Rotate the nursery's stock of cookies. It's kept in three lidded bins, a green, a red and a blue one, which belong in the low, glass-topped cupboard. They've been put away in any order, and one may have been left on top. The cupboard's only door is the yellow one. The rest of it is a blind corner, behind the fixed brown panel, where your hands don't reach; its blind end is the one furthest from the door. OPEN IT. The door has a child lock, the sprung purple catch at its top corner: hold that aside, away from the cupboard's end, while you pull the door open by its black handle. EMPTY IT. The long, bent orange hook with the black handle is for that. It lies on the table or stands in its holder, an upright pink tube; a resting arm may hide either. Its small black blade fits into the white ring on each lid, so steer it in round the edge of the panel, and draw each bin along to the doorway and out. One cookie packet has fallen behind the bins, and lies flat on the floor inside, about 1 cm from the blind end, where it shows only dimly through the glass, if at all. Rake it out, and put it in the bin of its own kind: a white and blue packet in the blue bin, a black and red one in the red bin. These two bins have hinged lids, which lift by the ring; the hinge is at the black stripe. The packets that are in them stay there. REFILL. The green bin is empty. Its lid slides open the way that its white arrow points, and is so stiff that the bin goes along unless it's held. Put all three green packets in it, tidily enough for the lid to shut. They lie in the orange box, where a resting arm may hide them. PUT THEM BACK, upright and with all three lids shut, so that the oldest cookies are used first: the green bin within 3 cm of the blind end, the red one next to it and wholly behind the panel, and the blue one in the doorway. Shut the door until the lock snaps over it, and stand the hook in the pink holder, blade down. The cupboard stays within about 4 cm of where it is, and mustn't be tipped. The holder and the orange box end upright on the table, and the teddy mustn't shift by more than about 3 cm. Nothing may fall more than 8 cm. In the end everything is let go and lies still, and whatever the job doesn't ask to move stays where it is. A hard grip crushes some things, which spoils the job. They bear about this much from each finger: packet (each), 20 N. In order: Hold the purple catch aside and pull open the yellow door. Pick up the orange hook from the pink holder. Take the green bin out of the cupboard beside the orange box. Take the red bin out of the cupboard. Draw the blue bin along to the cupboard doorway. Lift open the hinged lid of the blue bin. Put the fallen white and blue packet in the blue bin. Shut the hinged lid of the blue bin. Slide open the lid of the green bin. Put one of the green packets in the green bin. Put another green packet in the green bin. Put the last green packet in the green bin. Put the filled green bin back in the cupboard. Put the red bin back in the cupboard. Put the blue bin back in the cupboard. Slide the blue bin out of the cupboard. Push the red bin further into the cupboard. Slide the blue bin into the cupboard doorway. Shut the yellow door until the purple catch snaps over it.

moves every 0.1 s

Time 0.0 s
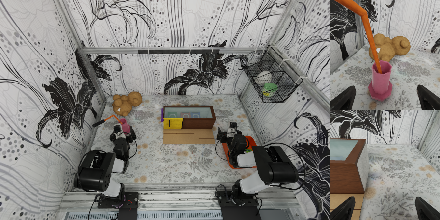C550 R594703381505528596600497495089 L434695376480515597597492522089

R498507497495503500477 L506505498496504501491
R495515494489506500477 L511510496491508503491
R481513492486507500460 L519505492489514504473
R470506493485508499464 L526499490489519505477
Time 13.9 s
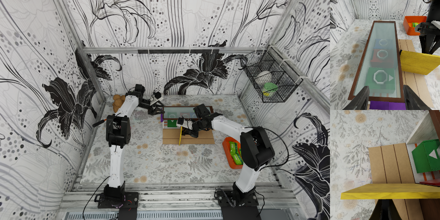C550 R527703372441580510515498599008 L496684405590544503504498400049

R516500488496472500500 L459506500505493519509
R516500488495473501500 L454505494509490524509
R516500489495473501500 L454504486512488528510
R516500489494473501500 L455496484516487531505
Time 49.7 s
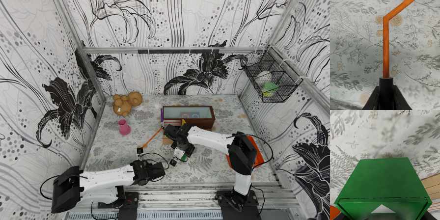C550 R525709343509598515417499555069 L467711323487584553598504519017

R515479476503510505490 L505498504501507497490
R519480479503512504490 L506498504501507497490
R525483479502514502490 L506499504501507498490
R532485475501516500490 L506498505501508497490
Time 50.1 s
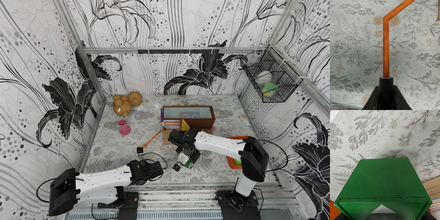C550 R532707335510598515422499563069 L467711323489584553599504514017

R538484478501519498490 L507498505501509497490
R542484483501521497490 L507497506501510497490
R533487489501517498490 L508497505501508497490
R534489494501518498490 L509498507501508497490
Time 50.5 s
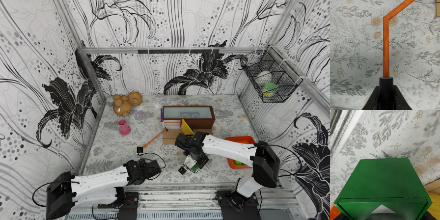C550 R541705329516598512432502574069 L466711324492584553600504508017

R537490499501520499490 L509498509501507497490
R542494510502521500490 L510497510502507496490
R542496518502521502490 L511496511502508496490
R531496517503515502490 L511496509502507496490
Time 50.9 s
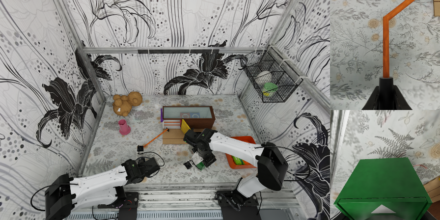C550 R554706332520598507449504586069 L466711326494585553600505504017

R523499523504512504490 L512496510502506496490
R520501529505509506490 L513496511503506495490
R521504537505510507490 L513496512503505495490
R514501528504506506490 L512496510503504495490
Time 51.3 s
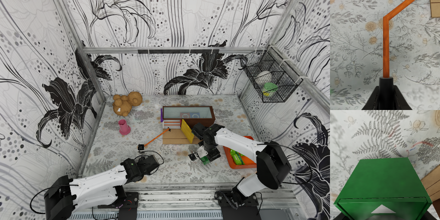C550 R562709341519598507462501592069 L466711327496585553600504501017

R511508526504505505490 L514495513503504495490
R511515526503505504490 L515495517503503496490
R510514522502505504490 L514495517503503496490
R508516515502504502490 L517494519503503495490
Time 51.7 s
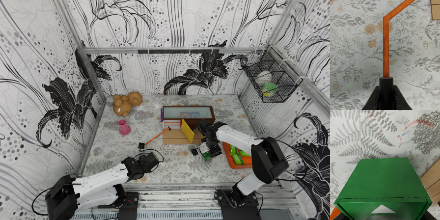C550 R566714347518598506467500594069 L467713330495585552600505501017

R502516506502502502490 L520491522504503494490
R501513501501501501490 L525488527505504493490
R501507500500501501490 L528485532505504493490
R499500502 L531483535506505493490
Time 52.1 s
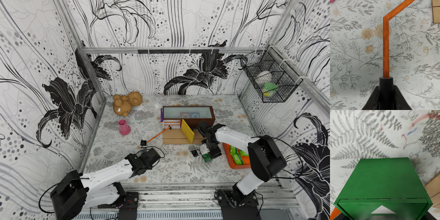C550 R567718346519598505468501595069 L468713335494586551600506501017

R499500503 L532482537506505493490
R499499502501501502520 L533481539506506492490
R499499503501501502520 L534480542507506492490
R499499502501501502514 L531478542508505491490
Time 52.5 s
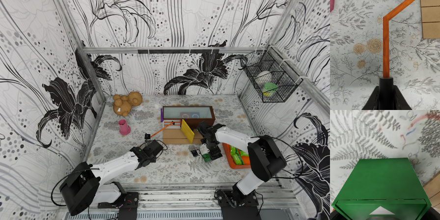C550 R567718347518598506468501595088 L474712344496586551600505499017

L528477541508504491490
R502492495498501500500 L523479531508503491490
R505484490496501499500 L519482522507503493490
R504469492496501499500 L516485515506504494490
